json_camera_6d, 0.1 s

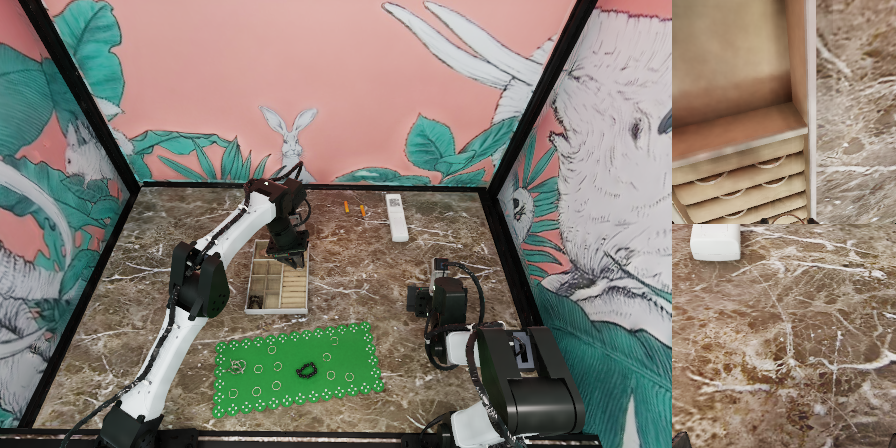R 244 161 938, 10 -30 95, 99 2 -10, 91. L -98 106 981, 26 73 64, 96 -14 -23, 18. Camera 884, 2 -63 -78
{"right": {"position": [0.244, 0.161, 0.938], "rotation": [-0.011, -0.955, -0.298, 0.995, 0.020, -0.100], "gripper": 0.091}, "left": {"position": [-0.098, 0.106, 0.981], "rotation": [0.081, -0.674, 0.734, 0.962, -0.140, -0.234], "gripper": 0.018}}

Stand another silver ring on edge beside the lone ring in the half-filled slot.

{"right": {"position": [0.244, 0.161, 0.938], "rotation": [-0.011, -0.954, -0.298, 0.995, 0.020, -0.100], "gripper": 0.091}, "left": {"position": [-0.098, 0.112, 0.980], "rotation": [0.091, -0.652, 0.753, 0.959, -0.147, -0.243], "gripper": 0.014}}
